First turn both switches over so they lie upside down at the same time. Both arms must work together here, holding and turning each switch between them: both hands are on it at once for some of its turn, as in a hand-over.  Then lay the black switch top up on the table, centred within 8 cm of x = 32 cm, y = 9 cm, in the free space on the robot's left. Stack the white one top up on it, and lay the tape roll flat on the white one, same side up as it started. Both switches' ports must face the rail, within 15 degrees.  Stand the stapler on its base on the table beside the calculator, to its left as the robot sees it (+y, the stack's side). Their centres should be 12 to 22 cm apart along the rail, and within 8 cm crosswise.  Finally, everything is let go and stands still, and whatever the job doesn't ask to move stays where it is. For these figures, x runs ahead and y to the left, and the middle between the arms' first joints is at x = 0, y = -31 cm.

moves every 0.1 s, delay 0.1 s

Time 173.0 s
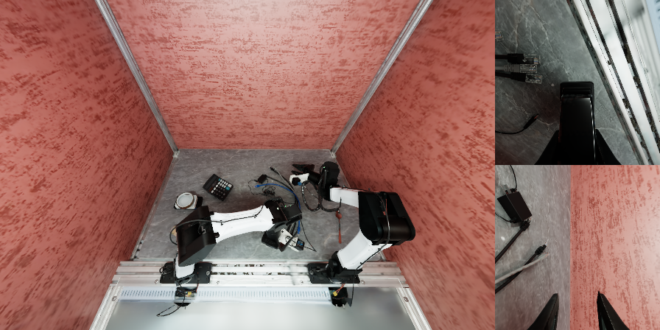C551 R566664378434526570502407537035 L532681291515598488456496410027

L473487525504487497490
L466488527504486498490
L473488524504488499490
L475488524504489499490
L472490525504488499490
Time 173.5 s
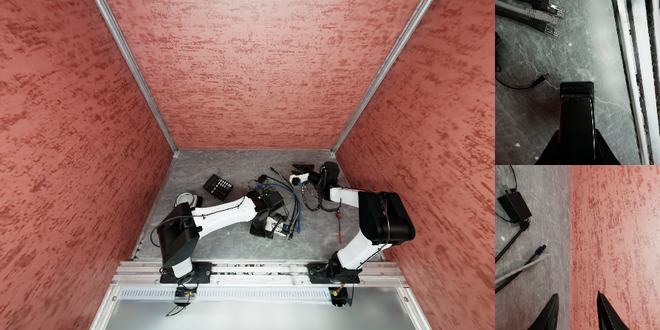C551 R566664378434526570502407537035 L520679301519598492473497404027

L465491527503486500490
L471490523504489500490
L473489523504489499490
L470491522503489500490
L464491525503488500490
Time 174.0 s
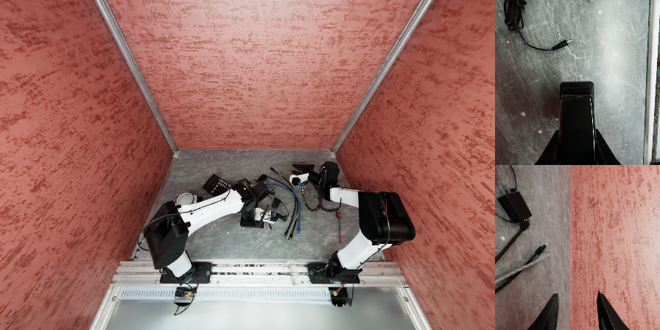C551 R566664378434526570502407537035 L509678310520598496489498401027

L470491522503490500490
L471491520503491501490
L469492519503491501490
L464492522502489501490
L468492518502491501490
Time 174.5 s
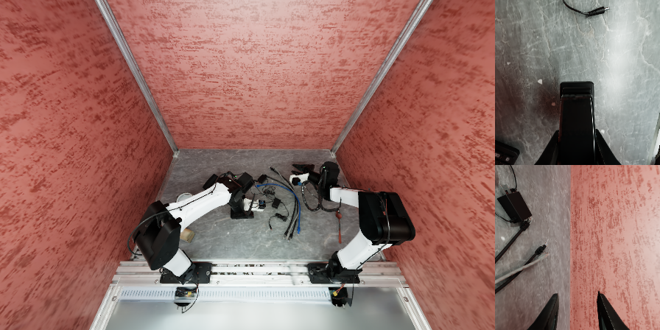C551 R566664378434526570502407537035 L499677319521598499504499400027

L470492518502492501490
L469492518502492501490
L464492520501490502490
L469492516501491501490
L471491516501492501490
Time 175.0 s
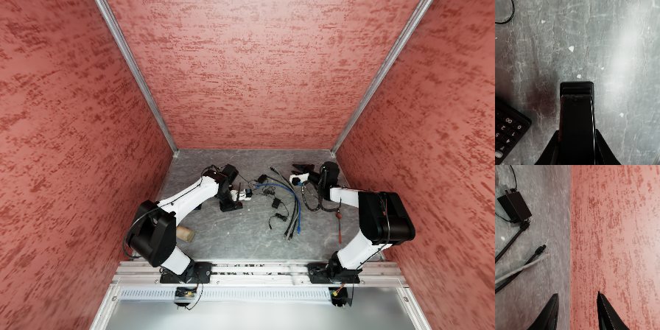C551 R566664378434526570502407537035 L484677330520598504523499403027

L471491519501492501490
L467490523501490501490
L473490521502492501490
L474492522501492501490
L472494522500491501490
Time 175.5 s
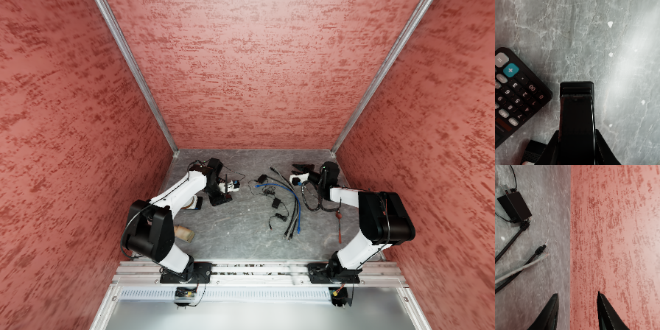C551 R566664378434526570502407537035 L471675337520598508537500407027

L468493527500489501490
L472493522500491501490
L474493521500492501490
L472493521500491501490
L467493525500489501490
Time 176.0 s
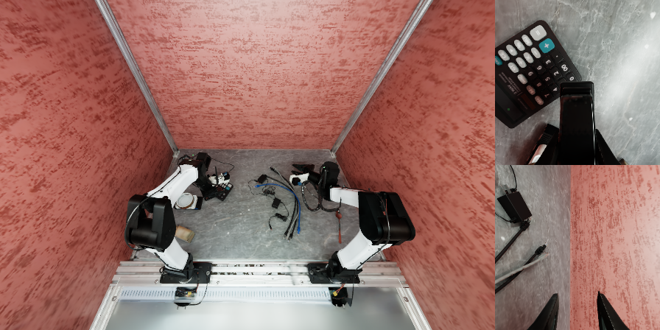C551 R566664378434526570502407537035 L460675346518598510550500414027

L472494521500491502490
L473494520500491502490
L472494521499490502490
L466493525499488501490
L470494521500490501490
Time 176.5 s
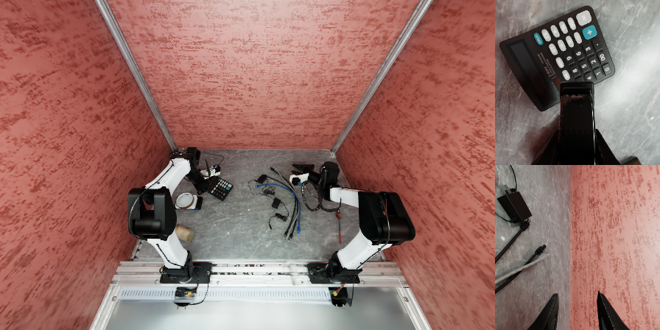C551 R566664378434526570502407537035 L449674356517598513562500421027

L470494519499489501490
L471494519499489501490
L467493525499487501490
L472495520499488501490
L471497518498488501490
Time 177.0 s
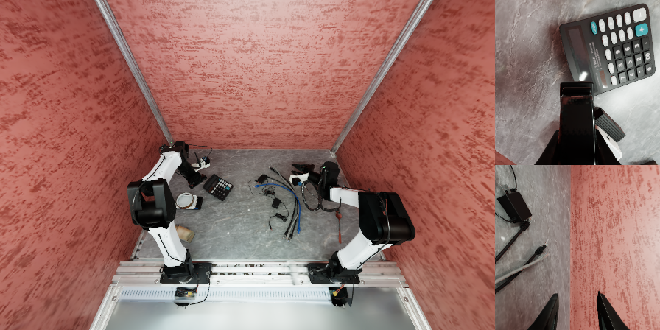C551 R566664378434526570502407537035 L436674366515598516573500431027

L471499518498487501490
L470500520498487502490
L468508520498487502490
L469515518498487502490
L476526514498490502490
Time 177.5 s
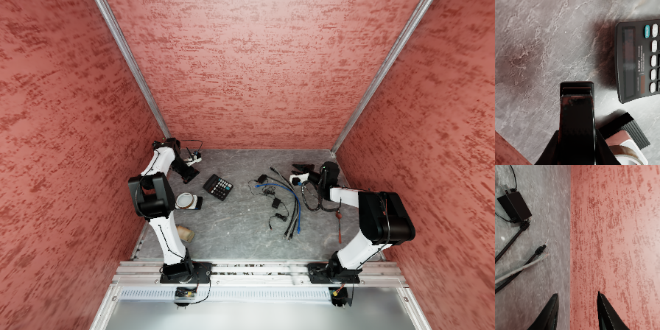C551 R566664378434526570502407537035 L425676374513598518582499443027

L481534511499492502490
L488535509500495503490
L493535505501496503490
L494531504501497503490
L494522505501498503490
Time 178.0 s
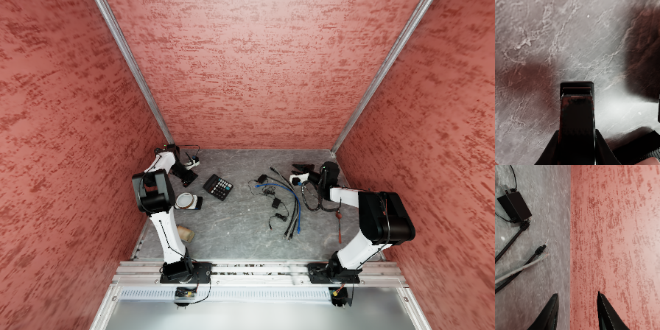C551 R566664378434526570502407537035 L421689376513598516586497448027

L494517507501498504490
L494515505501498503490
L495516502500498503490
L496516500499498503490
L495514501499498503490
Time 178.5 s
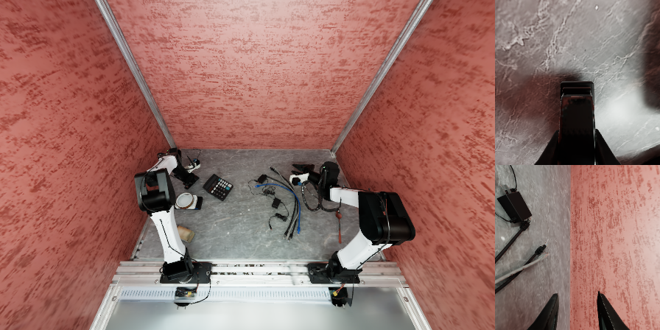C551 R566664378434526570502407537035 L421696377512598518586499449027

L495511501499498503490
L495510500499498503490
L496511499499498503490
L496511499498498503490
L496510499498498503490
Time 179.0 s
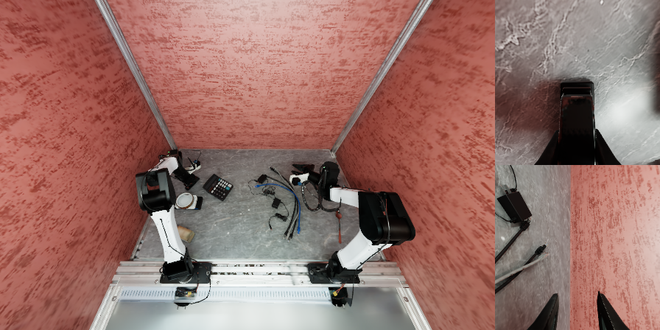C551 R566664378434526570502407537035 L420698378512598519586499449027

L496510498498499503490
L496510498498499503490
L496510498498499503490
L496510498498499503490
L496510498498499503490
L496510498498499503490
L496510498498499503490
L497502499499499503540
L498494499499499503540
L498490498498499502527
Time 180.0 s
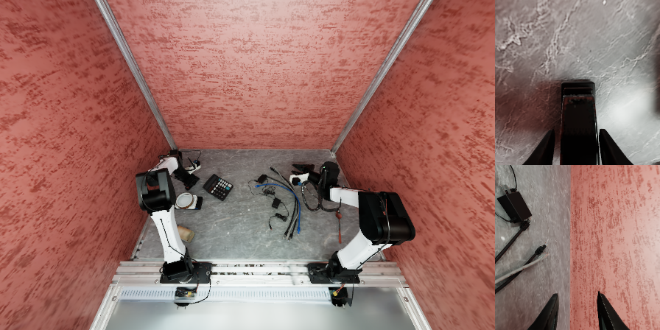C551 R566664378434526570502407537035 L420698378512598519586500449053

L497485496
L497478495
L496471495499500502500
L494459495
L493448495
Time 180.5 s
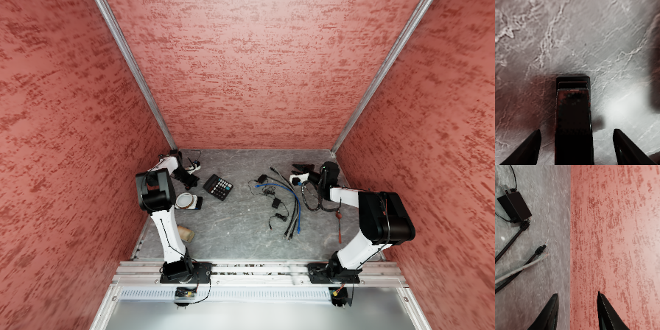C551 R566664378434526570502407537035 L420697376512598516586497449068

L492431497502499503500
L494419496502499503500
L496427495501500503500
L498441490
L500464485497500501500
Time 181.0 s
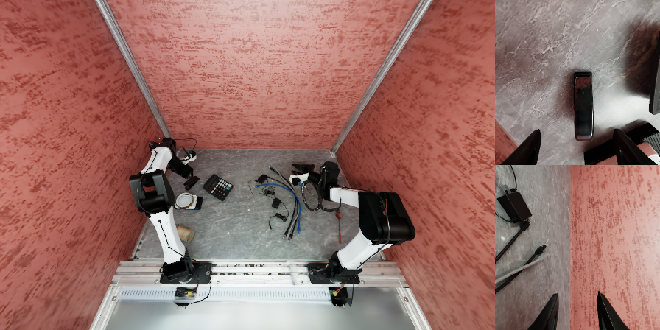C551 R566664378434526570502407537035 L418678379511597520587500450068

L500478485497500501500
L499484488
L498483492
L498483494
L498483494
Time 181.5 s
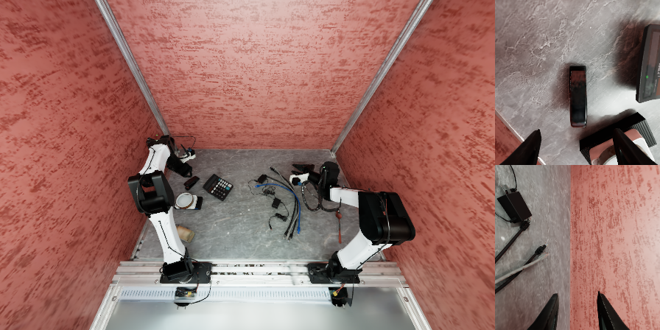C551 R566664378434526570502407537035 L419674377512598516587498450068

L498483495
L498483495
L498483495
L498483495
L498483495
L498483495
L498484496
L498486498
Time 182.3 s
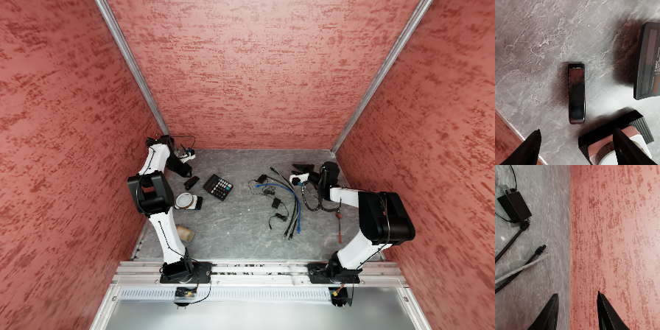C551 R566664378434526570502407537035 L419673376511598516587498450068

L498492500
L498497501
L498500501
L499500502
L499500502
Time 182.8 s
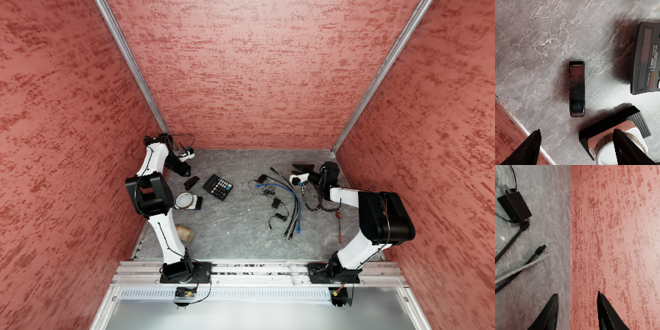C551 R566664378434526570502407537035 L418670375510598517587500450068

L499501502
L499501502
L499501502
L499501502
L499501502
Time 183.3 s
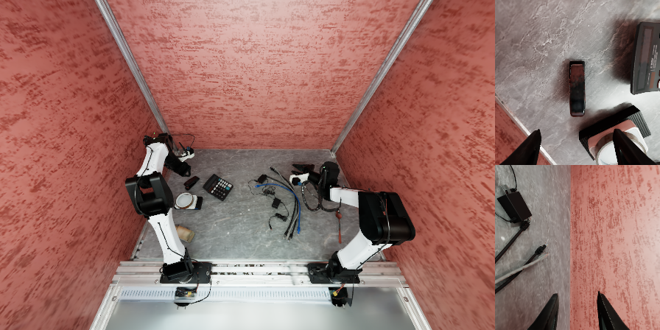C551 R566664378434526570502407537035 L418670375510598517587500450068

L499501502
L499501502
L500501502
L500501502
L500502502
